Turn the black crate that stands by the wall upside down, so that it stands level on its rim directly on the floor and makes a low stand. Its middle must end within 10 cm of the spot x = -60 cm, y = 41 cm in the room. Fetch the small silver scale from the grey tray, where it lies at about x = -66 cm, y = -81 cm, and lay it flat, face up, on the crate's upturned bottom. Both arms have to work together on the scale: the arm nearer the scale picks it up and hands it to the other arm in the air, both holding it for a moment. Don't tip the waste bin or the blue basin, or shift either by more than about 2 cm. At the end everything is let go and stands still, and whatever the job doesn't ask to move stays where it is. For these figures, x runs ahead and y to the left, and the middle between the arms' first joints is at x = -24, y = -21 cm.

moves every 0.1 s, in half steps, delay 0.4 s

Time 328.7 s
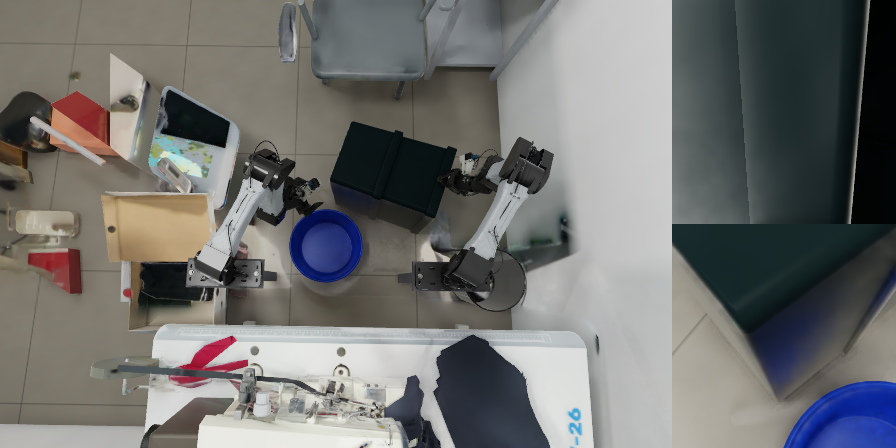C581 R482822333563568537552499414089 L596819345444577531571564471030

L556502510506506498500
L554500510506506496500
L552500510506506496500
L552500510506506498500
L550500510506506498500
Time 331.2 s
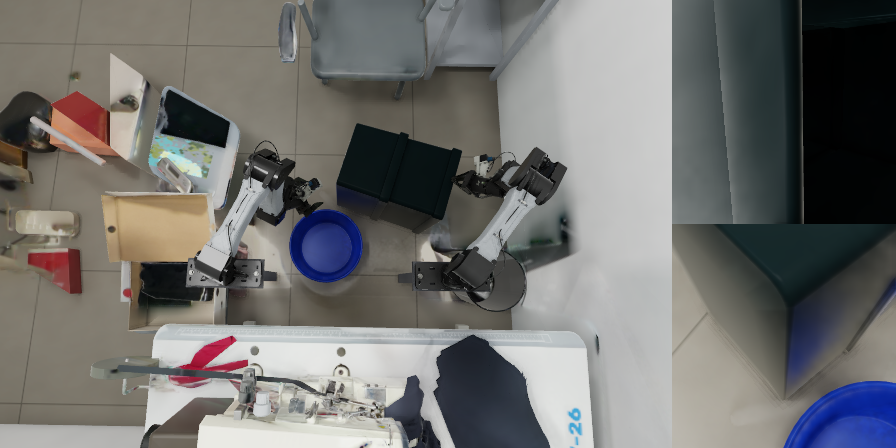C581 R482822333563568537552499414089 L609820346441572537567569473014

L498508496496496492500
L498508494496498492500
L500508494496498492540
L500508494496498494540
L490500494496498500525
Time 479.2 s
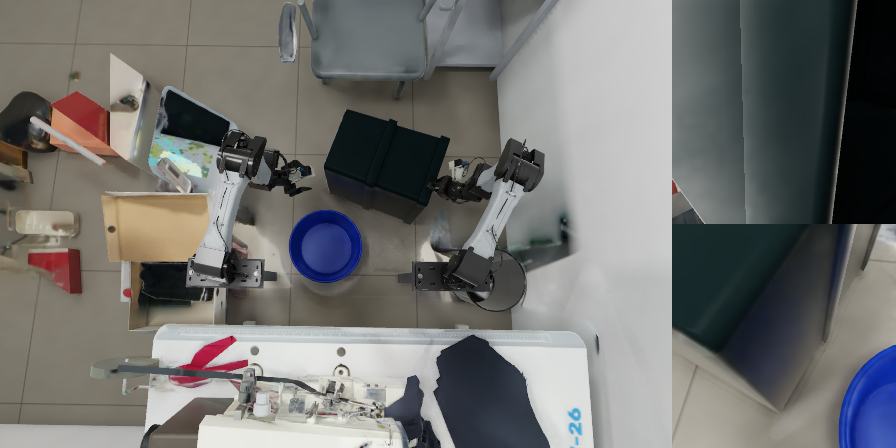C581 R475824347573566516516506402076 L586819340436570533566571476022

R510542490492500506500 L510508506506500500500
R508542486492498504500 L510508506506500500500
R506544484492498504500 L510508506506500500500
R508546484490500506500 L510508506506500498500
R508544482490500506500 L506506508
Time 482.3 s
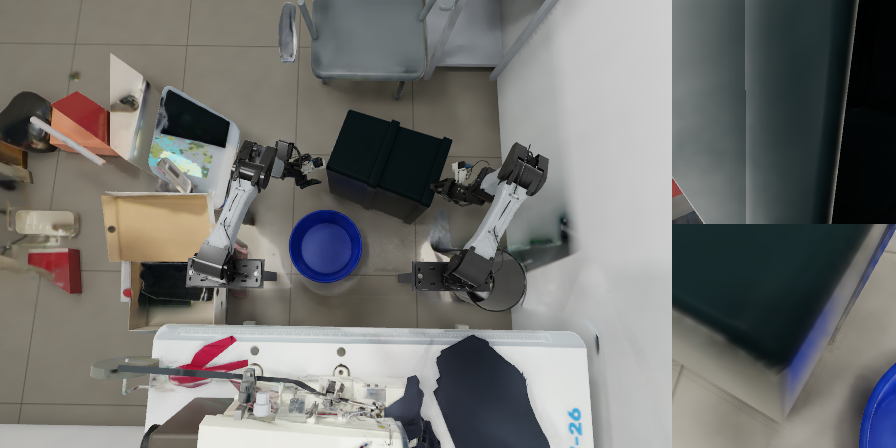C581 R484838357572569510516498401075 L589820339434567536564574479021

R526512504 L504502502
R524508508 L504502502
R526500506500500500500 L504502502
R530494504502502496500 L504502502
R530490498502504494500 L504502502
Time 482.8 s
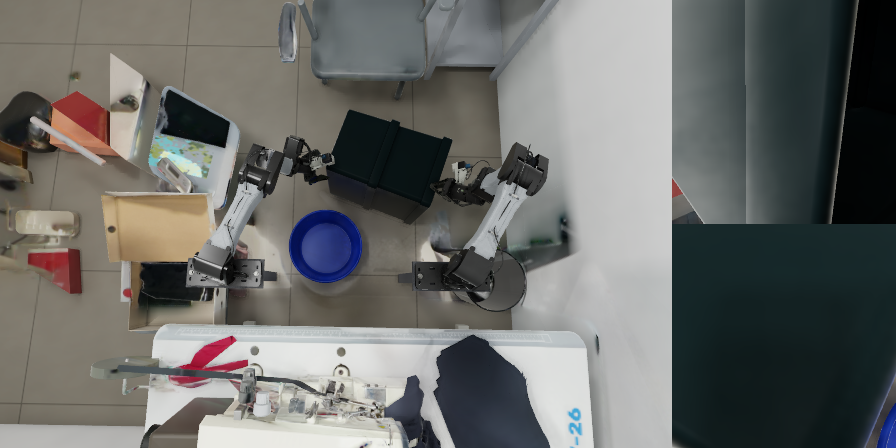C581 R492838361572569510515499401075 L589820339434567536564574479021

R532486492500508492500 L504502502
R542482486500510490500 L510502500
R552480482502512488500 L516502498
R556480478502512490500 L520502496
R560480476502514490500 L520502490
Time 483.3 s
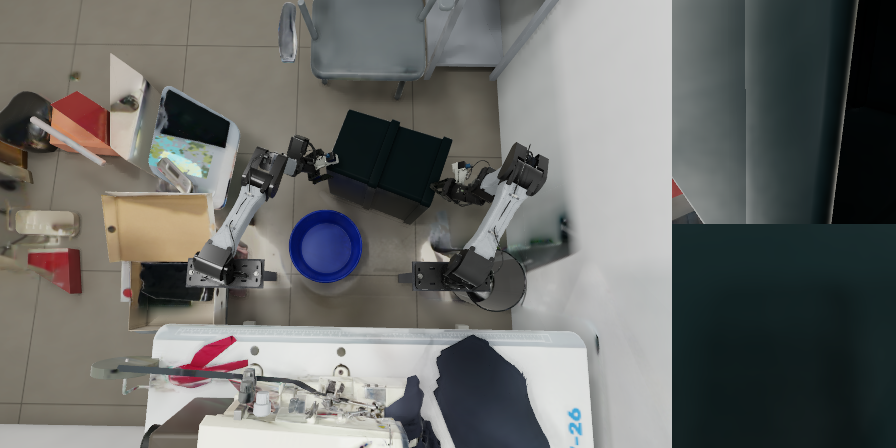C581 R495839362572569511516499401075 L589820339435567536564574479021

R560482474502514490500 L518502486
R560480474502514490500 L516500482
R558482476502512490500 L512498478
R560482474502512490500 L512498474
R560480472502514488500 L512498472
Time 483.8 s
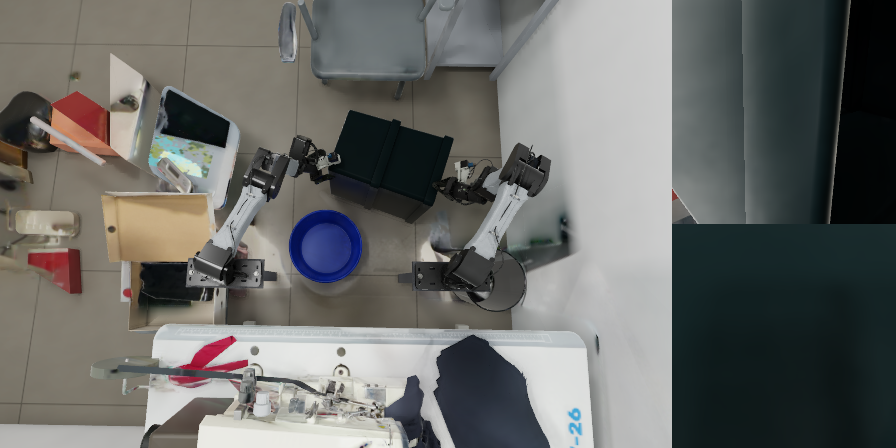C581 R497839362572569511517498401075 L591820340436567537565573478022

R560482470500514488500 L512498468
R560482470500514488500 L512498466498498506500
R560482470500514488500 L510498466498498506500
R560482470502514490500 L510498464498498506500
R560480470502514490500 L508498462496498506500
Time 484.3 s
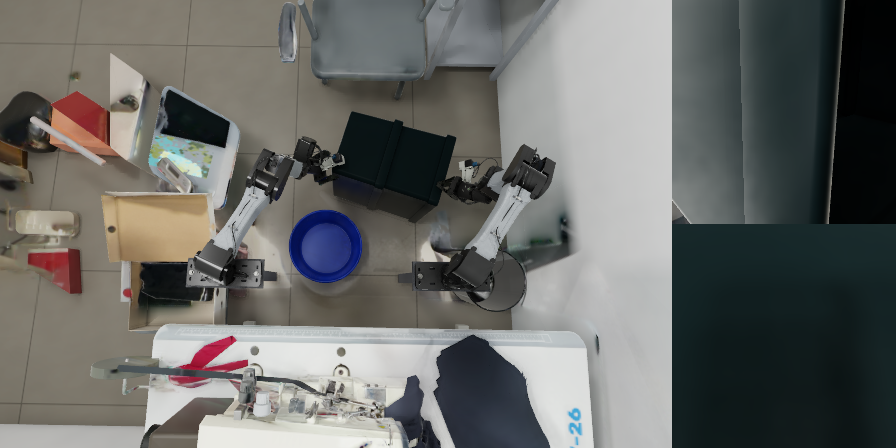C581 R501839361571569512518499402075 L596821341437569537566572479022

R558480472502514488500 L508498462496498508500
R558480472500514488500 L506498462496498508500
R550480476500514488500 L498498464498498508500
R544480478502514490500 L490498466496498508500
R534482484502512492500 L486498466496498508500
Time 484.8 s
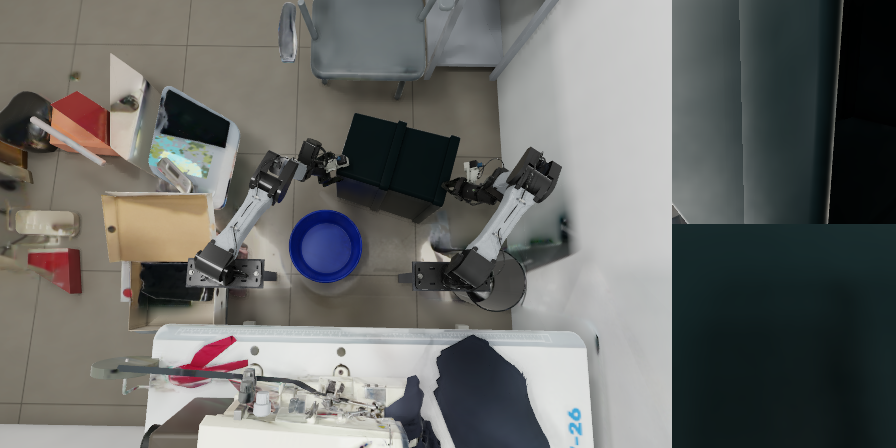C581 R505839359571569512517499402076 L600821340438569537567572480022

R528486488502510494500 L486498468496498508500
R524488490502508494500 L486498466496498508500
R522490490502508496500 L486498466496500508500
R516492492502506496500 L486498470496500508500
R510496496502504498500 L484498474496498508500
R504496498 L484498480496498506500
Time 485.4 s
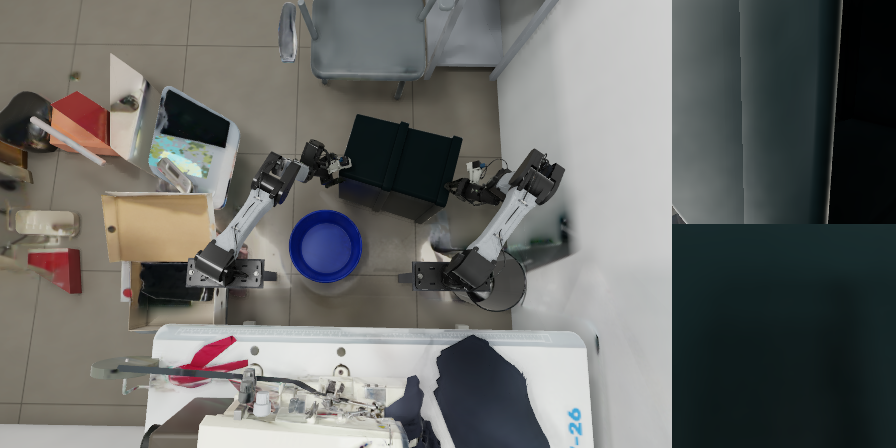C581 R507839358572569511517498401076 L602821340438569537567571480022

R504496500 L484500486498498504504
R504496500 L484498492
R504496500 L484498494
R504496498 L488498496
R504496498 L490500500
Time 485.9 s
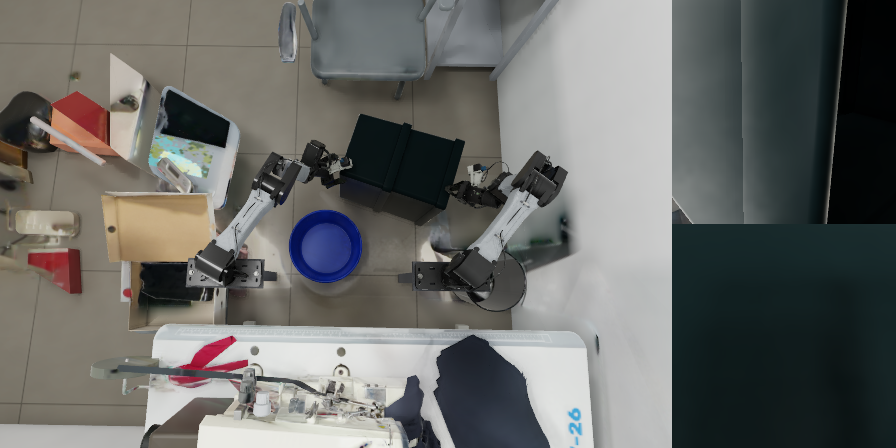C581 R508839358572569511516499401076 L603821337437568537566572479021

R504496498 L492498500
R502498498 L492498500
L492498502
L494500502
L494498502
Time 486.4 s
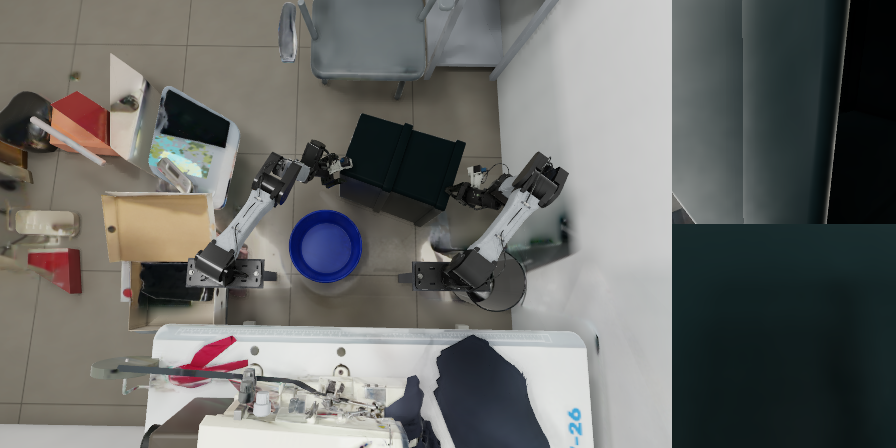C581 R508839358572569511516499401076 L603821336437568537566572479020

L494498502
L494498502
L494498502
L494500502
L496500502
R504498500
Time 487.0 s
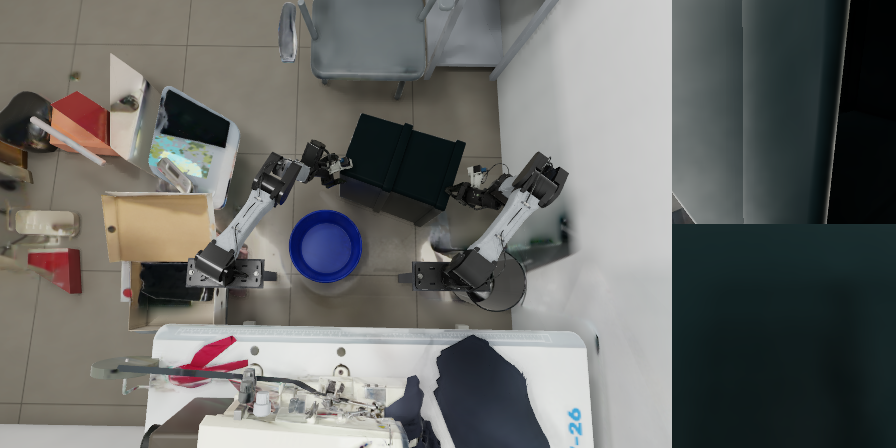C581 R508839358572569510515499401076 L603821336437568537566572479020

R504498500
R504498500 L498500502500500502540
R504498500 L498500502500500502540
L504500504500504502531
L518498506500508502511
L520498504500510502505
L516498506500508502500
L514498506500508502500
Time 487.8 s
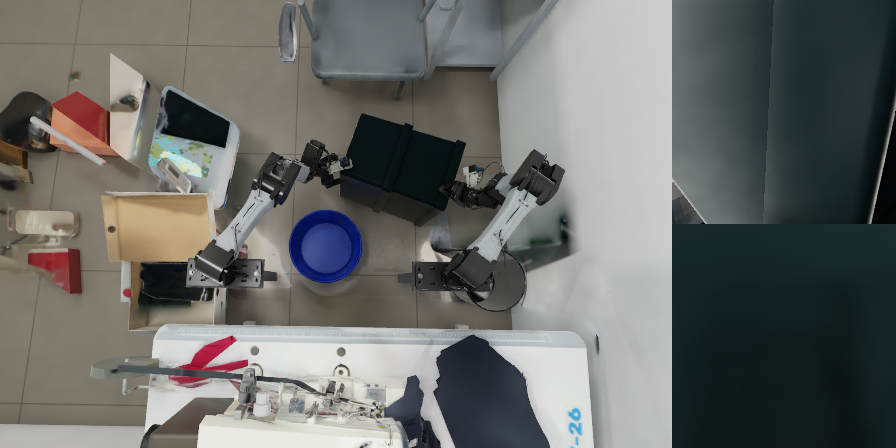C581 R508839357573568510515499401076 L599821335435568533566572481061

L512498506
L528484494
L548470480
L550460478498512496495
L548454488496520486495
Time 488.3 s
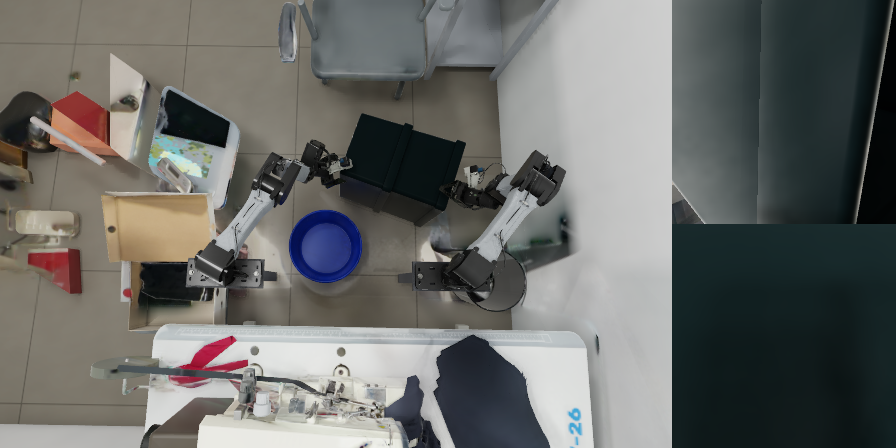C581 R508839358573568510515499401076 L600821335436568534566572480068

L530452496488528484492
L520456500480536486494
L510464496472542488491
L502470492468544492493
L496474494468544492491
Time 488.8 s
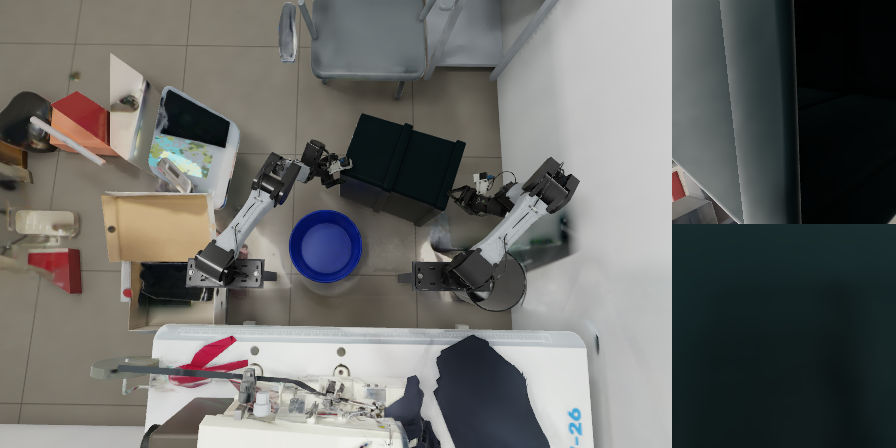C581 R508839358573568510515499401076 L606818329437568537562573471065

L496476498468544490494
L498476498468546490491
L500478498468548488493
L502478498470548488491
L502480496470548488494
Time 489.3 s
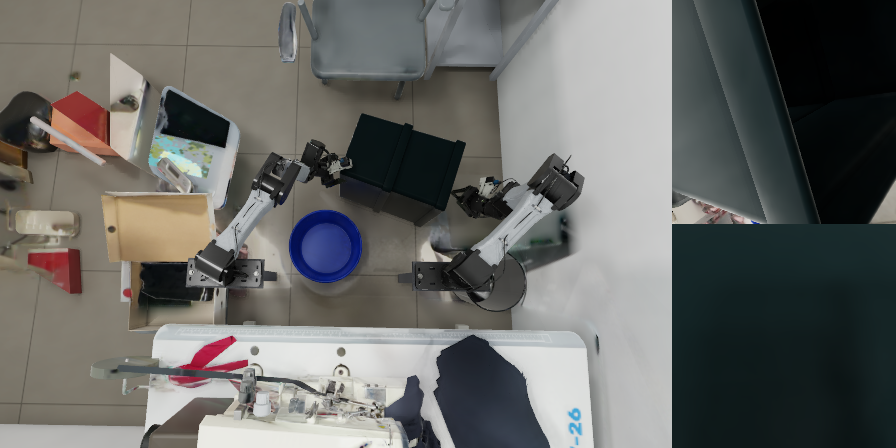C581 R508839358572568510515499401076 L606812328454579542557562445049

L502480496470550486491
L504480498472550484493
L504480498472550482491
L506482498474550482494
L508482498474550480491
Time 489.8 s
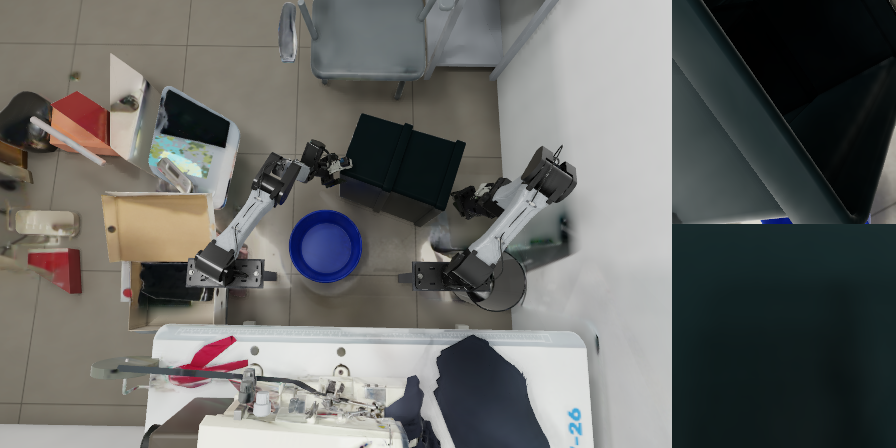C581 R508839358572568510515499401076 L603810326469588536541547422035

L508484498476550480494
L508484496476550480492
L506486492474550480494
L504492490474550480492
L504494494476550478494
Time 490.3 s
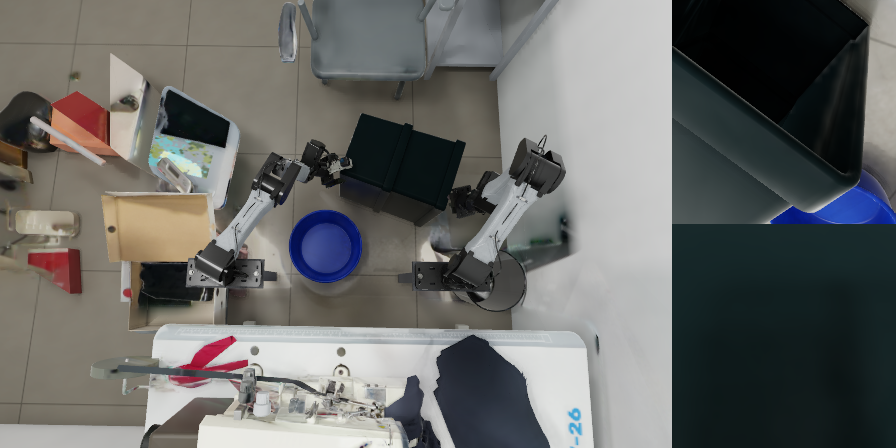C581 R508839358572568510515499401076 L601809324481595527521530407023

L508496504480548476495
L510496508484542476500
L512498506488538478500
L508502500488534480495
L504506494486532482495
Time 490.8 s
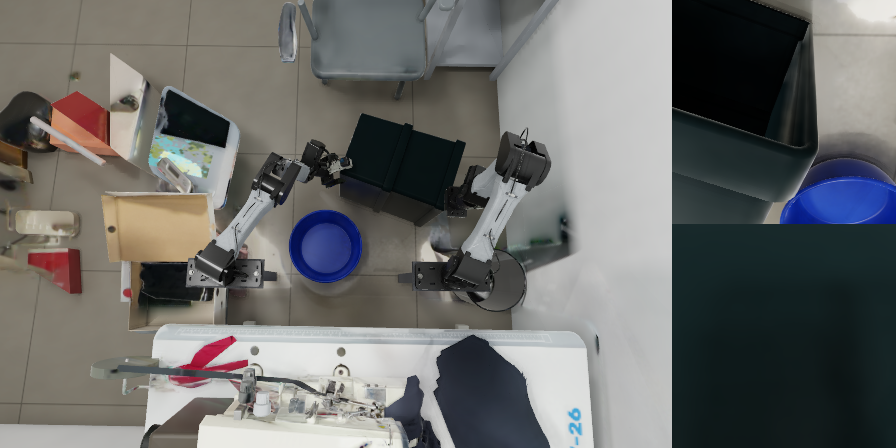C581 R508839358572568510515499401076 L598810321493599510496510401010

L500508490484530482500
L502510486486524484500
L506508488490514486500
L508504490494508488500
L506502490494502490500
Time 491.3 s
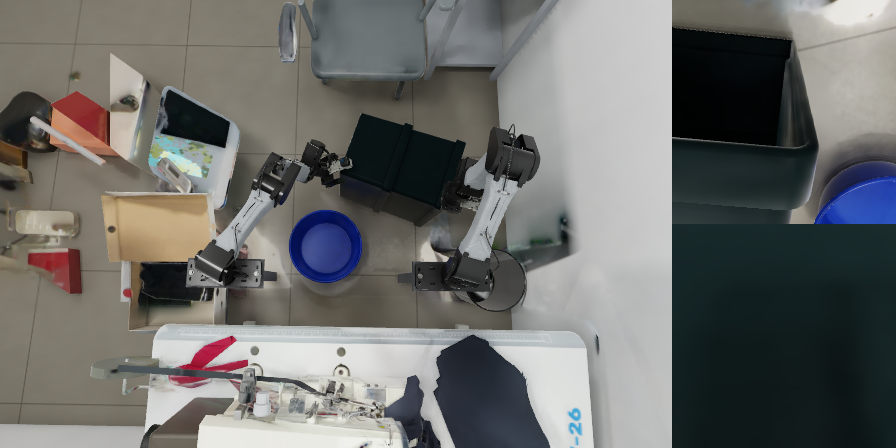C581 R508839358572568510515499401076 L597810322502600500472501404000

L506502490494500490500
L506502490494498490500
L504502492496498492500
L504502494498498494500
L502500496
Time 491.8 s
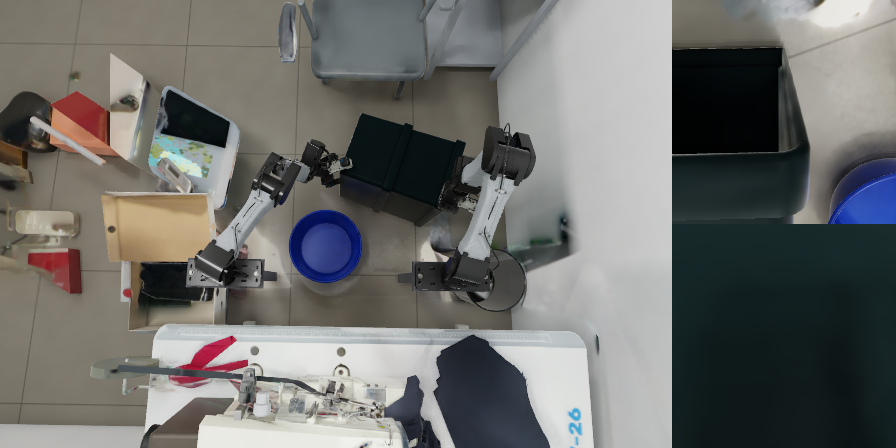C581 R508839358572568510515499401076 L597811322504600497463499407000

L500500496
L498500496
L498500496
L498500496
L498500494
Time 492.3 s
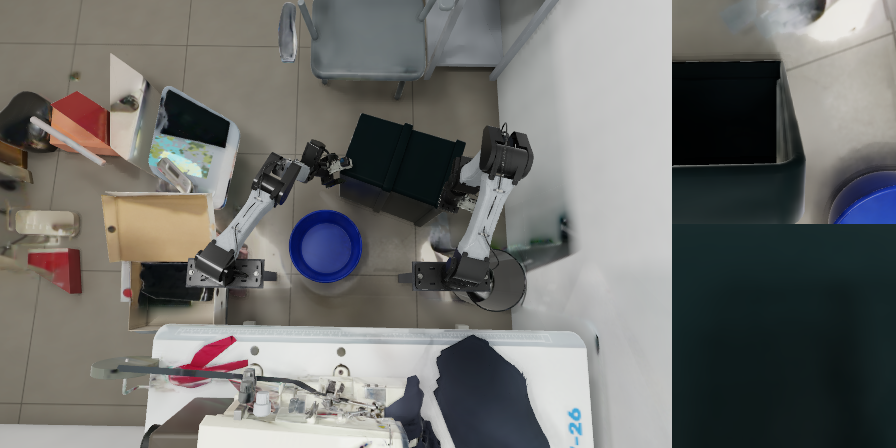C581 R508839358572568510515499401076 L598812321509599495464498407000

L498500494
L498500496
hold
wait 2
L498510520502498502500
L496520534504498504500
